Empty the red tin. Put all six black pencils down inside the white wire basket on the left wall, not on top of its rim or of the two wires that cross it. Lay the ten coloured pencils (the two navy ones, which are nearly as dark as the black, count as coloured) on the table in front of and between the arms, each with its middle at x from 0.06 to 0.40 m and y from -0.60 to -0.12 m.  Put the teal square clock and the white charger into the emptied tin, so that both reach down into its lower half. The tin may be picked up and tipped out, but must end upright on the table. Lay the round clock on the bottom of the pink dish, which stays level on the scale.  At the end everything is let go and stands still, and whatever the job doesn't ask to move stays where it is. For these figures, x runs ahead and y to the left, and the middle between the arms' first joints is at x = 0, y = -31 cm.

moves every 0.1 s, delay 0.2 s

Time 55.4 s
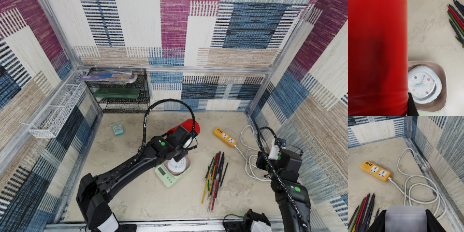C548 R607664334527555579595500468049 L503671344518583553556536425007

L421502478500505543495
L420506477499505543495
L418510477498504545495
L419509477498504545495
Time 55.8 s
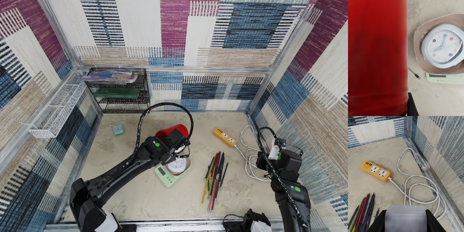C548 R607664334527555579595500468049 L486671339493584554534553423007

L419508478499504545495
L420505479500504544495
L421503479501504544495
L423501480501505544495
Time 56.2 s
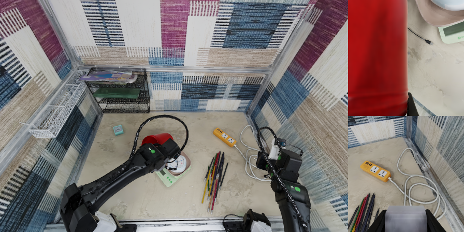C548 R607664334527555579595500468049 L466676333466576555506560420007

L427499482501505543495
L431498484502505541495
L442495488503504536495
L451493489503504533495
